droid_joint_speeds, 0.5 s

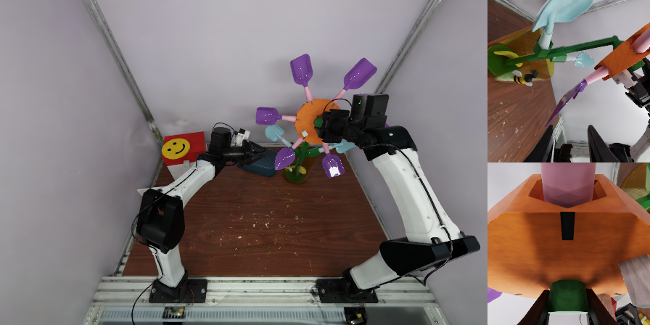R joints 11 95 115 -47 -4 100, 460 -205 411, 85 24 -46, -50 10 -86, 32. L joints -21 109 89 0 55 -61, 434 -10 282, 20 -96 -19, -16 -22 96, 36. Camera -49 63 800, 64 1 -77, 0 -100 -1

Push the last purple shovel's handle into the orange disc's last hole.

[0.00, 0.00, -0.01, 0.01, 0.00, 0.00, 1.00, 0.00, 0.00, 0.00, 0.00, 0.00, 0.00, 0.60]
